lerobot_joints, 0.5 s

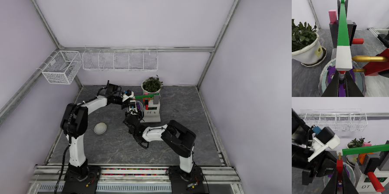R joints 58 107 54 50 55 3, 365 13 214, 100 5 0, 5 -100 -1, 11. L joints -18 118 85 -16 59 45, 416 16 159, 4 -92 -39, -100 -4 -1, 11. Camera -132 -64 886, 64 0 -77, 0 -100 0
{"right_j1.pos": 57.7, "right_j2.pos": 107.0, "right_j3.pos": 53.8, "right_j4.pos": 50.0, "right_j5.pos": 54.8, "right_j6.pos": 2.9, "right_grip.pos": 12, "left_j1.pos": -17.9, "left_j2.pos": 117.6, "left_j3.pos": 85.0, "left_j4.pos": -16.2, "left_j5.pos": 59.1, "left_j6.pos": 45.1, "left_grip.pos": 12}

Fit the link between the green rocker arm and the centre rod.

{"right_j1.pos": 57.5, "right_j2.pos": 107.6, "right_j3.pos": 54.6, "right_j4.pos": 49.6, "right_j5.pos": 55.1, "right_j6.pos": 3.3, "right_grip.pos": 0, "left_j1.pos": -17.9, "left_j2.pos": 117.6, "left_j3.pos": 85.0, "left_j4.pos": -16.0, "left_j5.pos": 59.2, "left_j6.pos": 45.1, "left_grip.pos": 0}
